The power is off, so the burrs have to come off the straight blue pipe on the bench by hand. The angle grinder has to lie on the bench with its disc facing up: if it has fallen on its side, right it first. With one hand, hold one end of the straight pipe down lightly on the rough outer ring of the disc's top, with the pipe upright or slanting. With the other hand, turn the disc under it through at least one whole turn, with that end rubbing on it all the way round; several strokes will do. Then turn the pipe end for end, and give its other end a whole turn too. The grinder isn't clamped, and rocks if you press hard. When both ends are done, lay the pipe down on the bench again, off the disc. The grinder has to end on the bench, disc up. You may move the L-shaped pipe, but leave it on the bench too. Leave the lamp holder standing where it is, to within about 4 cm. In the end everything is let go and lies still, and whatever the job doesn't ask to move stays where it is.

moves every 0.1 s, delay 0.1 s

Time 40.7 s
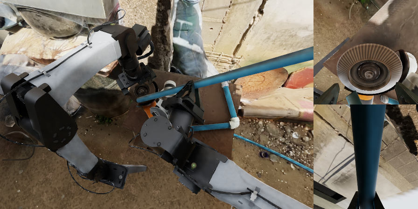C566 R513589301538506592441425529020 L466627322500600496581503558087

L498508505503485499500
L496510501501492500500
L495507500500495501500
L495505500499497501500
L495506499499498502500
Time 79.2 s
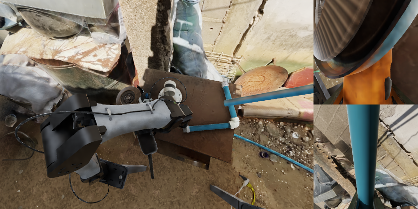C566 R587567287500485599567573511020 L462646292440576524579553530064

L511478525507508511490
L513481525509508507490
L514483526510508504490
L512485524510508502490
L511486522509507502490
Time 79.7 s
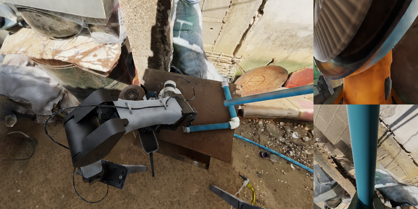C566 R587567287500485599567573511020 L464646294433570523574562527064

L510487520508507502490
L510489519508507502490
L510490517507507501490
L511492516507506501490
L511494516507506501490
L511496516507506502490
L511499515506507502490
L511501515506507502490
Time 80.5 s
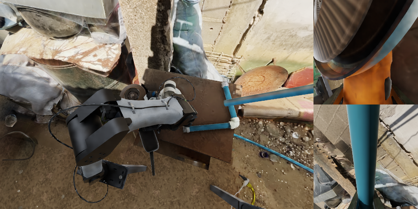C566 R587567287500485599567573511020 L464647295432569524573562528064

L510501514506506502490
L509500514506506502490
L509500514506506502490
L509500514506505502490
L509500514506505502490
L509500514506505502490
L509500514506505501490
L509500514506505501490
L509500514506505501490
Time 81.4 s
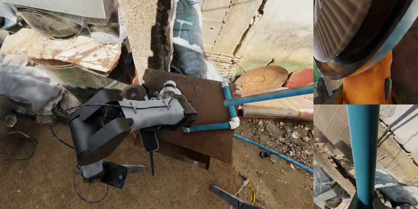C566 R587567287500485599567573511020 L464647295432568525573563527064

L509500513506505501490
L509500513506504500490
L508500513506504500490
L508500513506504500490
L508500513506504500490
L508500513506504500490
L508500513506504500490
L508500513506504500490
L508500513506504500490
L508500513506504500490
L507500510505503500490
L505500508504502499490
L503501505503502499490
L503501505503502499490
L501501503502501498490
L499501500501500498490
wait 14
L499502500501500498514
L499502500501500498512
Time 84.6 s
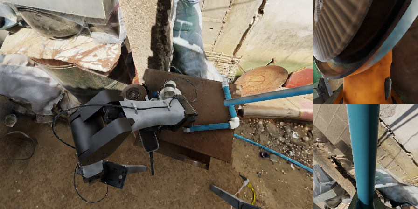C566 R587567287500485599567573511020 L464647295431568526573563526064

L499501500501500498511
L498500497
L498500496
L498500496
L499501496
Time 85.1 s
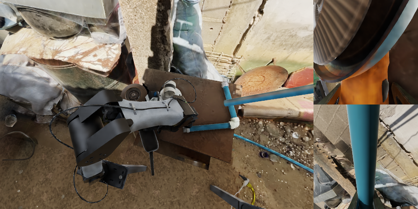C566 R587567287500485599567573511020 L465648296433568529574562526074

L499501496
L499501497
L499500497
L499500497
L500500497
L500500498
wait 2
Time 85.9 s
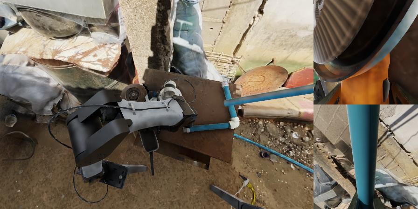C566 R587567287500485599567573511020 L465648296433569529575561527075

L499499499499500500512
L498499500500501500512
L499498499500500500506
L499497498
L501494497
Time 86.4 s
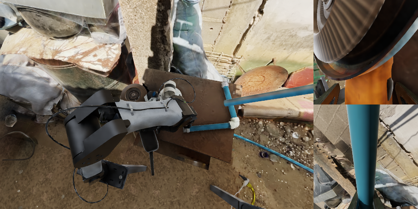C566 R587567287500485599567573511020 L464647295433569528574561527086

L503491496500500501500
L508487496
L513484499503501501500
L519481501504502499500
L519479501504502500500
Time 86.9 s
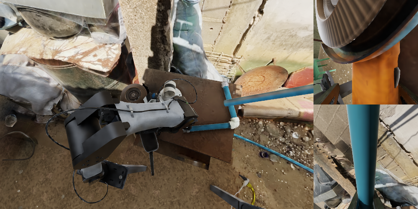C566 R587567287500485599567573511020 L464644291431569523573564526086

L520482500502501495500
L520484500501499489500
R506502500500505500490 L515484501500498486500
R512504500499511500490 L509479504501497485500
R518506500498515500490 L506477506501498486500
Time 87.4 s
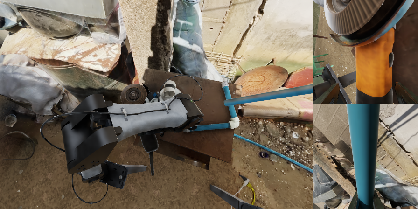C566 R588567287502485599567573510020 L468639288436575518576559527086

R521508500497518500490 L502479507501498487500
R500503501498513499490 L499478508500497486500
R480497502500508498490 L497477510499496485500
R473493502502505497490 L495478509499497487500
R473491501502506498490 L497480511499497487500
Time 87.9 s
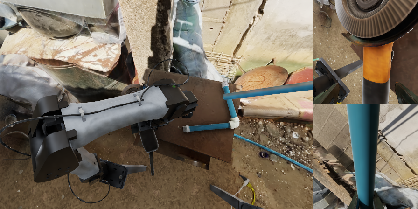C566 R586568288512487598567574502020 L468631288451587510584543533086

R472491502502505499490 L499480514498497486500
R471489502503505499490 L500480516499497486500
R471488502503504499490 L504478521500498484500
R469487502502504499490 L507476525501498483500
R469488504502503500490 L507476527501498483500
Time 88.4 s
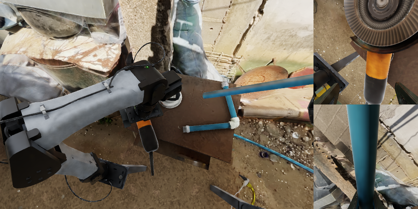C566 R569567290509484598568573506020 L465626292467594500587531539086

R468484504503502500490 L504478530502498483500
R467483504503502500490 L503479534502499483500
R466483503502501500490 L501480536503500484500
R465482503502501501490 L497483539503500485500
R464483503502501501490 L492486541503499487500
